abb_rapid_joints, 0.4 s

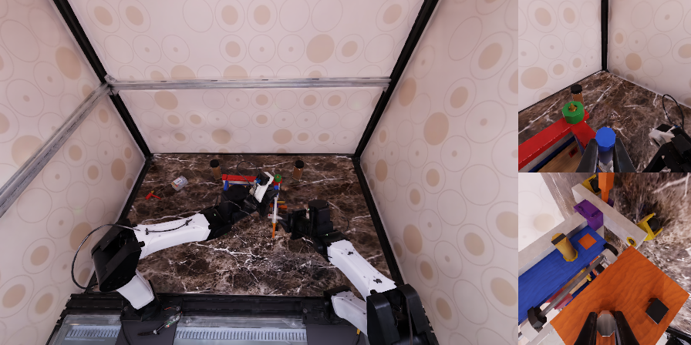R joints 16 64 29 0 -29 105, 284 -139 138, 56 66 -50, -71 6 -71, 15. L joints -54 97 64 22 -4 0, 328 -107 250, 65 -73 -20, -75 -66 0, 16. Camera -121 -72 885, 64 2 -77, 2 -100 -1
T_ROB_R: MoveAbsJ [15.6,63.9,28.6,-0.4,-29.1,105.3], vmax, fine, tool0;
T_ROB_R: g_MoveTo 14.9;
T_ROB_L: MoveAbsJ [-53.7,97.1,63.6,21.7,-4.0,-0.4], vmax, fine, tool0;
T_ROB_L: g_MoveTo 16.0;

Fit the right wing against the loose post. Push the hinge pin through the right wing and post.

T_ROB_R: MoveAbsJ [15.6,63.9,28.6,-0.5,-29.3,105.3], vmax, fine, tool0;
T_ROB_R: g_MoveTo 0.0;
T_ROB_L: MoveAbsJ [-53.6,97.2,65.7,18.0,-3.9,-0.6], vmax, fine, tool0;
T_ROB_L: g_MoveTo 0.0;
